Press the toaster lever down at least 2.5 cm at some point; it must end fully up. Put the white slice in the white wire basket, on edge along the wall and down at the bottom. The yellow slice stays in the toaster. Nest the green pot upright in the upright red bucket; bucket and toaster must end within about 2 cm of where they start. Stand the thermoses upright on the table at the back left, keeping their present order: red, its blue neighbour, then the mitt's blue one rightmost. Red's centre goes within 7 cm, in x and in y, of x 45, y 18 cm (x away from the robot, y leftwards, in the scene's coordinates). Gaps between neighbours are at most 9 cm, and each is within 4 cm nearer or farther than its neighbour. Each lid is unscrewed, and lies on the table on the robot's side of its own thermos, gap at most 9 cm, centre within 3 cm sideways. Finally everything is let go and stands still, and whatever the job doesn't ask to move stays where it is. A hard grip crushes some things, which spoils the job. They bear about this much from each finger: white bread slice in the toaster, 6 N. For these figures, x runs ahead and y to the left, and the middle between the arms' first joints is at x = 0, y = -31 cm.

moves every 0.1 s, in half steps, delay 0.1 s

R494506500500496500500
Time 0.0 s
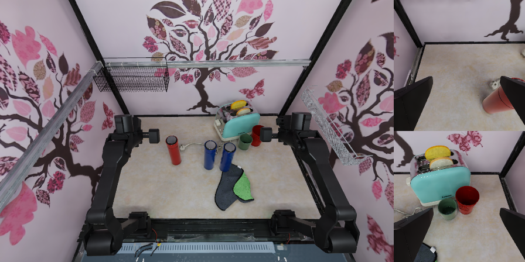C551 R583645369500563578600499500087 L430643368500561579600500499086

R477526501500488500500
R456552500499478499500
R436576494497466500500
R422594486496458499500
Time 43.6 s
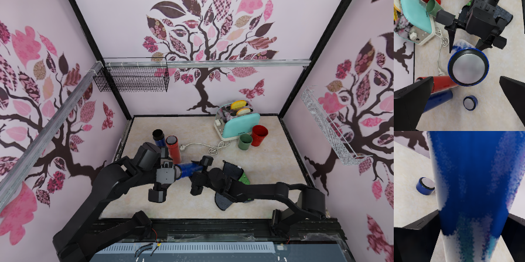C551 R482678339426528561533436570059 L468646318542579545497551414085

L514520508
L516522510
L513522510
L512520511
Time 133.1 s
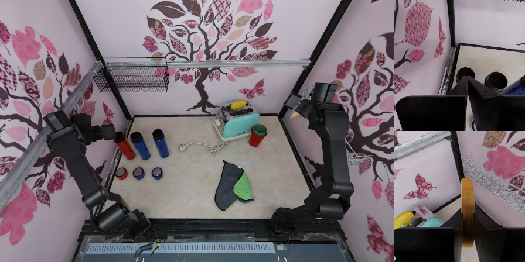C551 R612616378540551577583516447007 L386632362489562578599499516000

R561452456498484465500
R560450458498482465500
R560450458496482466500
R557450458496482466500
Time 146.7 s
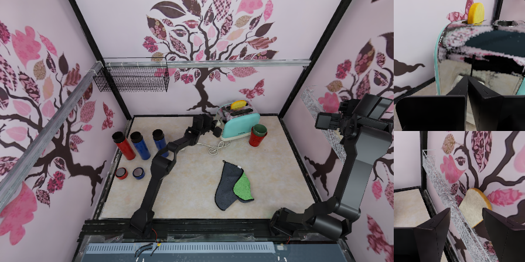C551 R635611352559548565580469449041 L525685423572520567568499427000

L500524500
L500524500
L499522499
L500522497
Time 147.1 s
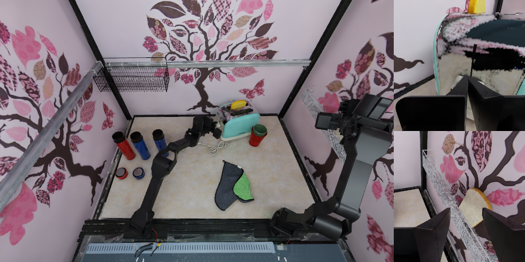C551 R635611352559548565580469449041 L525688423572520567568499427000

L499518499
L501518499
L500520500
L500520500
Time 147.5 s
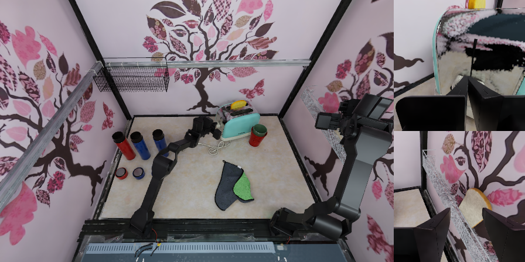C551 R635611352559548565580469449041 L525690423572520567568499427000

L497520500
L499516499
L500516500
L500518500
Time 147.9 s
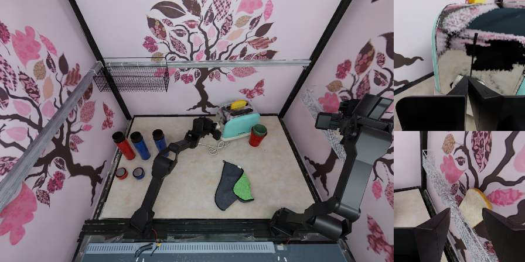C551 R635611352559548565580469449041 L525691423572520567568499427000

L499518499
L500520497
L499526499
L499522499
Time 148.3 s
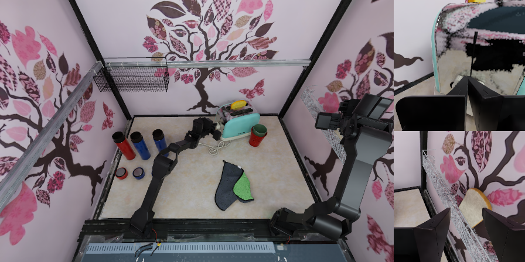C551 R635611352559548565580469449041 L525691423572518567568500427000

L500518500
L499520499
L499518499
L499520499
L499520499
L499520499
L499520499
L499520499
L499504499
L499490499
L499478499
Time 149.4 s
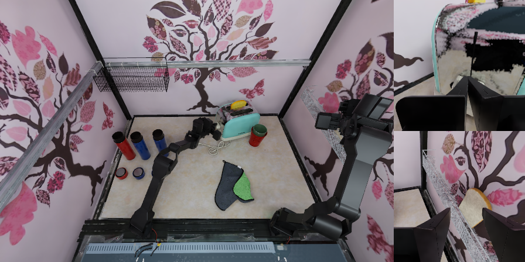C551 R635611352559548565580469449041 L525691423572520567568499427000

L499470499
L500466500
L500466500
L491454497494496506514
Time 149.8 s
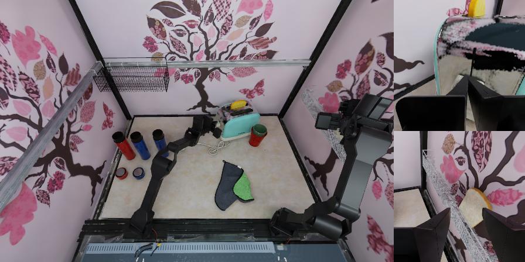C551 R635611352559548565580469449041 L525685423572521567568499427000

L480444495489492512513
L469442489485488516525
L459438488486488514511
L453450486485488513520
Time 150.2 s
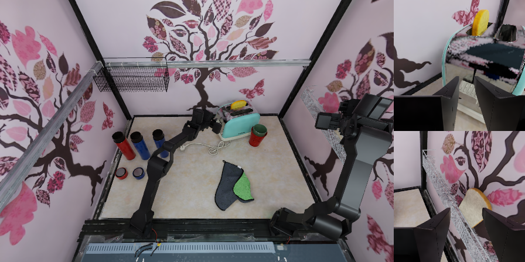C551 R635611352559548565580469449041 L521675421566532568572499431023

L449456484485488513511
L469472489493494507507
L487488496
hold
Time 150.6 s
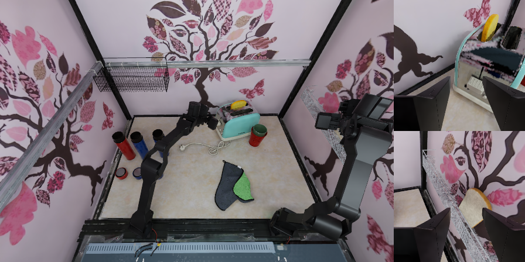C551 R635611352559548565580469449041 L513668419559541570577499436040

hold
hold
hold
hold
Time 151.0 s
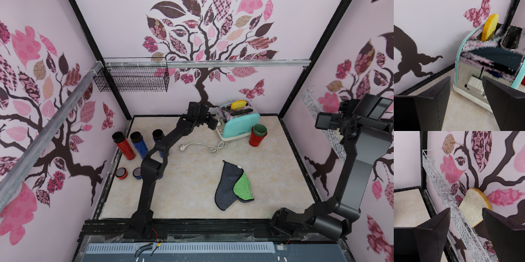C551 R635611352559548565580469449041 L513668419559542570577499436040

hold
hold
hold
hold
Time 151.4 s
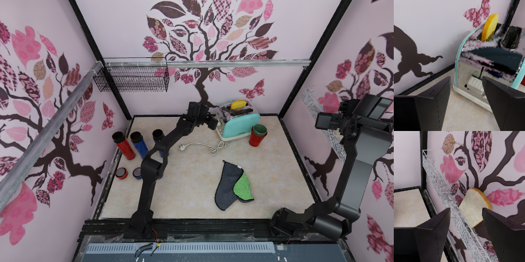C551 R635611352559548565580469449041 L513668419559542570577499436040

hold
hold
hold
hold
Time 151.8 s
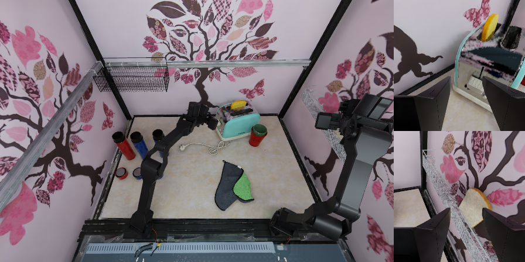C551 R635611352559548565580469449041 L513668419559542570577499436040

hold
hold
hold
hold
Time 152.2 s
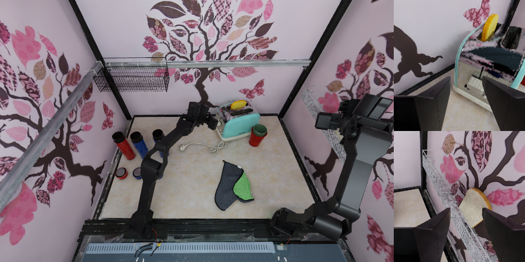C551 R635611352559548565580469449041 L513668419559542570577499436040

done
